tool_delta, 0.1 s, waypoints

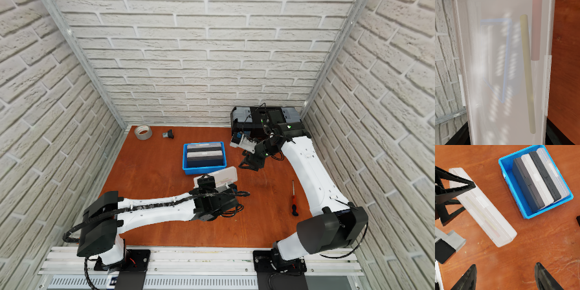R 107 540 359, -53 83 16, 31 1 95, 59. L -39 649 311, -10 56 82, 15 83 -54, 68. Camera 800, 1 78 63, 100 -1 0

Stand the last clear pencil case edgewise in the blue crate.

R523494514500500500501 L508461489521515498460
